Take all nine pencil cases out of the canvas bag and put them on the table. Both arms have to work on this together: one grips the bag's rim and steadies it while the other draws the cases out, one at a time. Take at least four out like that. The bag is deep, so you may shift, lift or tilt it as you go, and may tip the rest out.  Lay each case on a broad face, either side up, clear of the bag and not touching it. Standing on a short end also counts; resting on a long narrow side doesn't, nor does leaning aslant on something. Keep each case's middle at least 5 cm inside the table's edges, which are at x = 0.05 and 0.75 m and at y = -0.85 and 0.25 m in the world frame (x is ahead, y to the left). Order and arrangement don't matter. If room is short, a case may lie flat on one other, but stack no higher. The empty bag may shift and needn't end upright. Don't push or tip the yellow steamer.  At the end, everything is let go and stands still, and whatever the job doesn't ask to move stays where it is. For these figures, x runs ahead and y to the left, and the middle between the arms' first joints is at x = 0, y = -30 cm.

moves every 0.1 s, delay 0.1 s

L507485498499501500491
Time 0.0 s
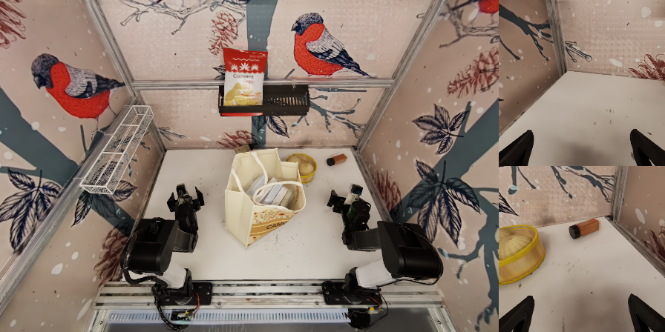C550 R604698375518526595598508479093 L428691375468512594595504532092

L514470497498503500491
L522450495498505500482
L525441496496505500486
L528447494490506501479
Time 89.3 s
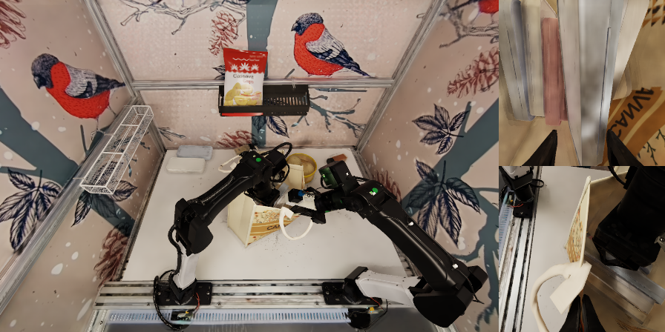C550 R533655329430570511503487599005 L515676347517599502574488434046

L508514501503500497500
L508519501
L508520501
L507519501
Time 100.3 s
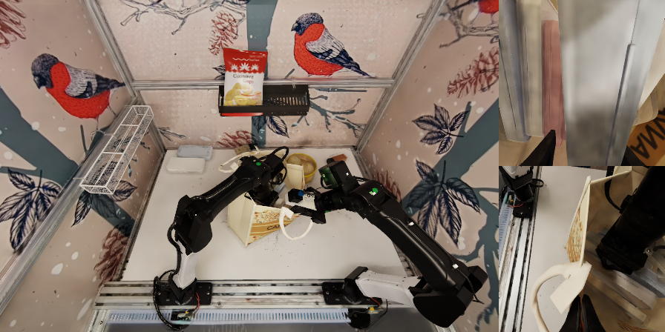C550 R533655329430570511503487599004 L515685352518598502576487436046

L502495501502500499494
L502497501
L502497500
L502497500
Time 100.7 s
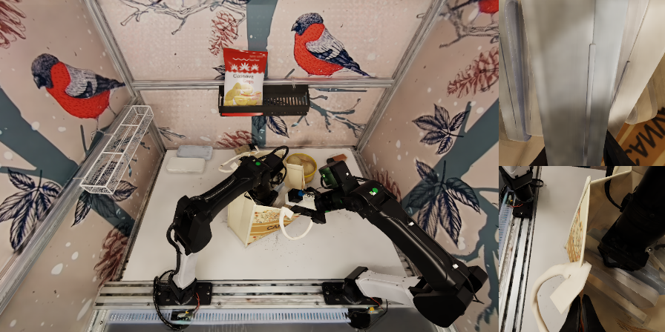C550 R533655329430570511503487599004 L515684352519598503576487436038

L501497501503500502500
L499497502506500505500
L498497503508500507495
L497497504509500509495
L497497504507500508490
L499497502504500505490
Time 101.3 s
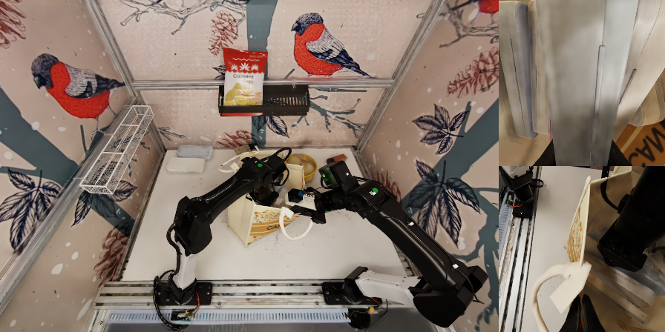C550 R533655329430570511503487599004 L514684353513599510576497436032

L504498496500501501490
L505500495499502501490
L506500494499502500495
L507500493498502499495
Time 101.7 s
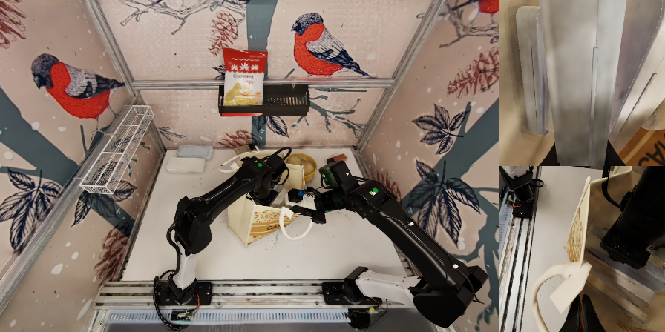C550 R533655329430570511503487599004 L512683355509599514578502437027

L508500492497502499495
L509500492497502499505
L509500492497502498500
L509500492497502498500
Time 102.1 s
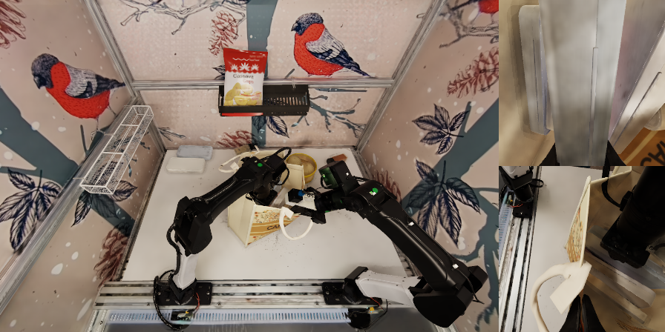C550 R533655329430570511503487599004 L512683355508599515578503437027

L510500492497502498500
L510500492497503498500
L510500492497502498500
L510500492497502498500
L510500492497503498500
L510500492497502498500
L510500492497502498500
L510500492497503498500
L510500493497502498500
L510500493497502498500
L510500492497503498500
L510500492497503498500
L510500492497503498500
L510500492497503498500
L510500492497503498500
L509500494497502498500
L508501494498502498500
L506503495
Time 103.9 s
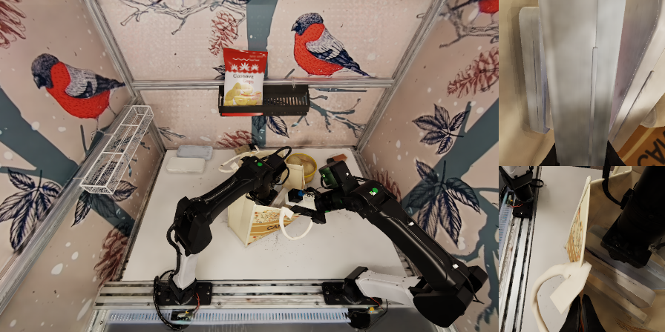C550 R533655329430570511503487599004 L513682355509599514577502437027

L505505496
L504505496
L504505496
L506501499499497498500
L509497501501493497500
L505487508499487494500
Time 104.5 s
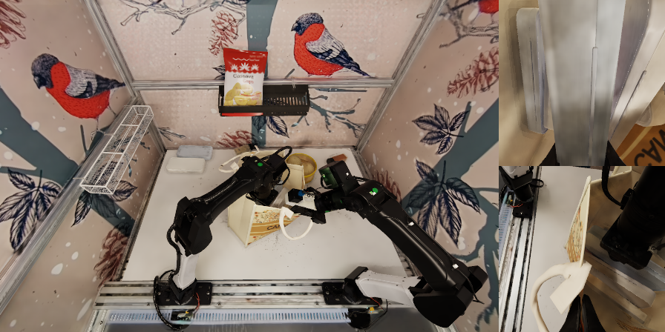C550 R533655329430570511503487599004 L513682354510599514578501438027

L501478515497483492500
L502474511492480491500
L502477504488478492500
L508487493485478492500
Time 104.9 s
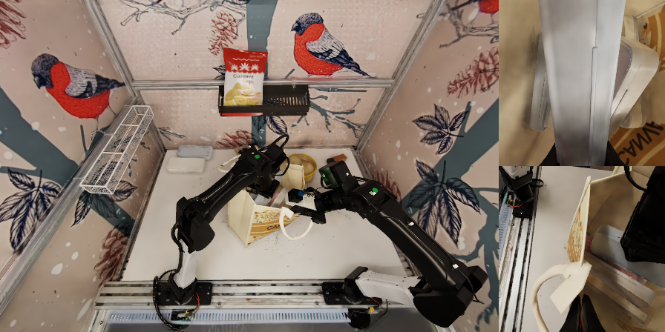C550 R533655329430570511503487599004 L515674358516597517585495447027

L514495486484478492500
L516500485486477492500
L520500488489476491500
L520496491492475490500
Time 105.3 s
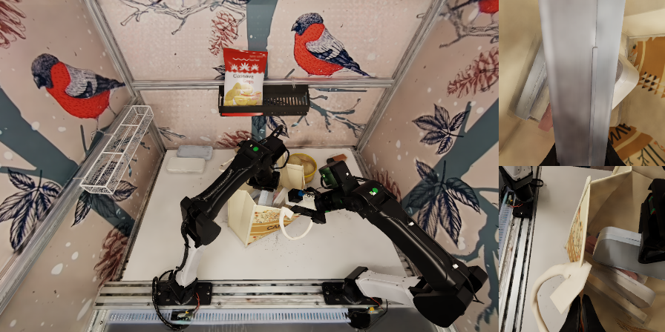C550 R533655329430570511503487599004 L518668359522597512594482472027

L520492494494474488500
L517485498496474487500
L516479499497474485500
L514473498498475484500
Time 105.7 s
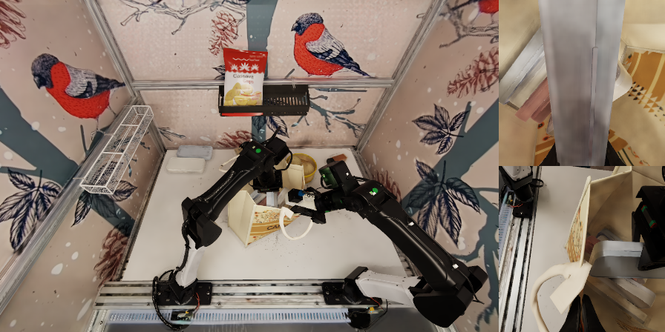C550 R533655329430570511503487599004 L521667357525596511597475497027

L510468497498475484500
L505465496499474484500
L502464497499474485500
L500462497501474485500
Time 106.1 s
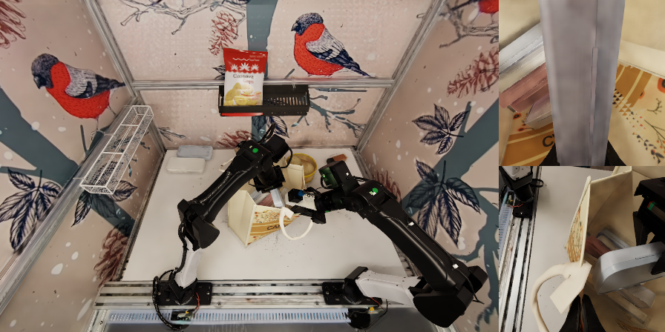C550 R533655329430570511503487599004 L523662357532593516591465522027

L499462498502474486500
L496458498505475486500
L493454498508475486500
L488448500511478486500
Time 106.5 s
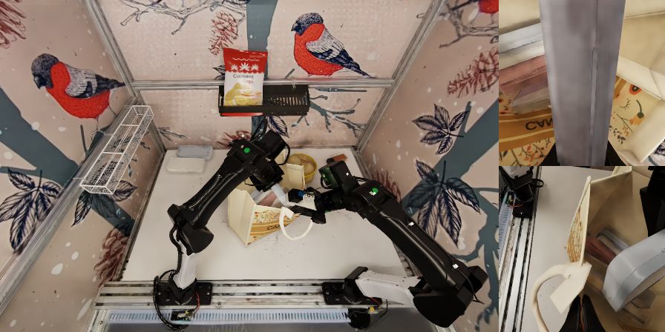C550 R533655329430570511503487599004 L522654356536590523581457541027

L484445502514480486500
L481446506515483486500
L480446510516486485500
L472447514515489485500
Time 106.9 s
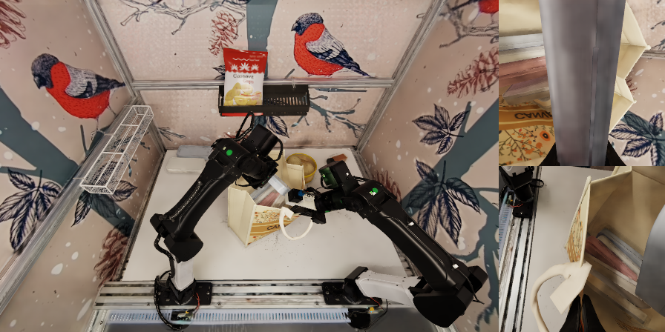C550 R533655329430570511503487599004 L516637355541582541564442550027

L465449518513491485500
L460459522510494487500
L463468519508499489500
L468472515508504490500
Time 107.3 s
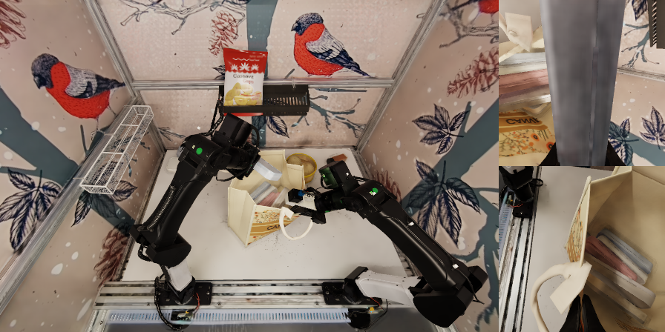C550 R533655329430570511503487599004 L503625360544572553550431552027

L480477509507506492500
L480482508507509493500
L477486509507511494500
L471487509507513494500
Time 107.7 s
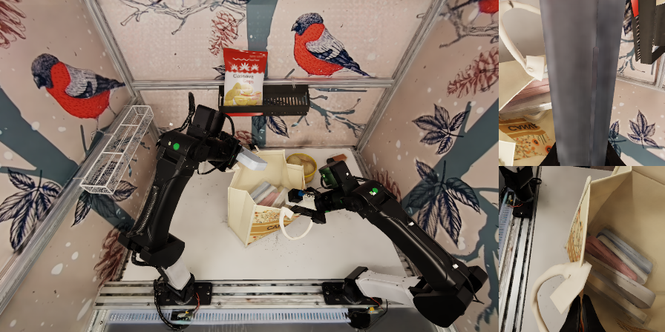C550 R533655329430570511503487599004 L492621364547569555546428552027

L477486508508512495500
L479490505507514495500
L479494503506517496500
L473497504506518495500
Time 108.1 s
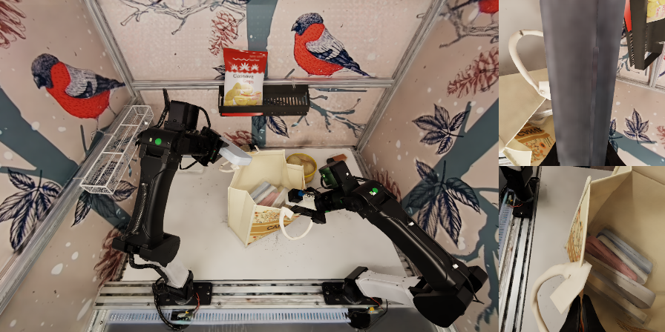C550 R533655329430570511503487599004 L479620369553566554545425548027

L478498505506515497500
L482505506506517497500
L482510508505518497500
L477514509505519496500
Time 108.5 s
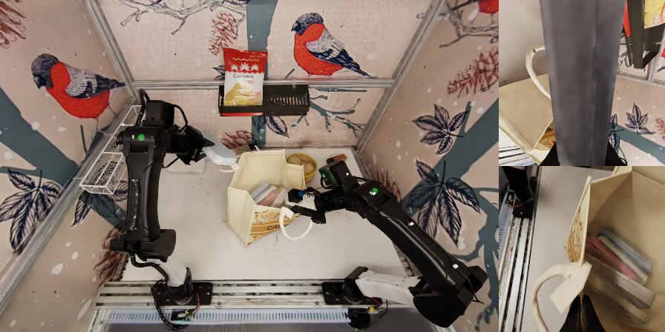C550 R533655329430570511503487599004 L468621371558564551547423543027

L481514509504516497500
L490521506505517498500
L496526502505519499500
L495532501505520499500
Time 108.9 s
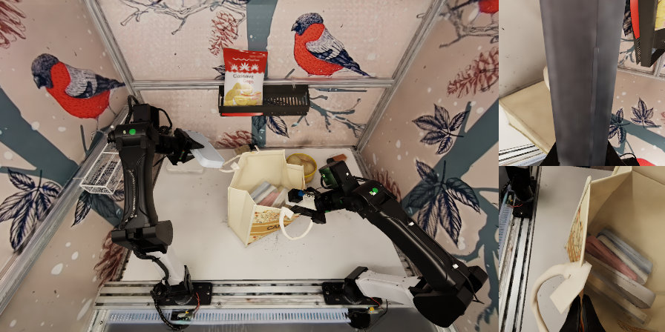C550 R533655329430570511503487599004 L458629374563564544550423540027

L495522502507516499500
L496526502507515499500
L499532502505516499500
L498539503505516499500
